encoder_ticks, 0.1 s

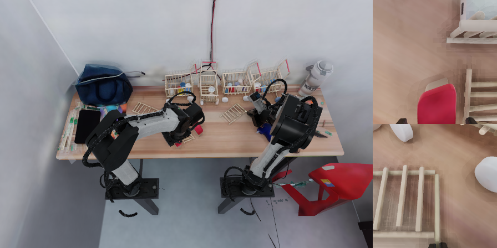R joints -29 101 42 -8 -44 -58, 339 -287 13, 58 47 -67, 62 -78 -1, 3. L joints -49 90 52 -50 -15 -80, 205 61 40, 22 13 -97, 52 -85 0, 46. Camera -193 18 894, 48 -1 -88, -1 -100 0
1714,3202,2528,1954,1551,1386,3,1495,3074,2644,1484,1883,1143,46

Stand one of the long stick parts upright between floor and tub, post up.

1714,3203,2529,1954,1551,1386,0,1501,2971,2620,1482,1882,1151,48
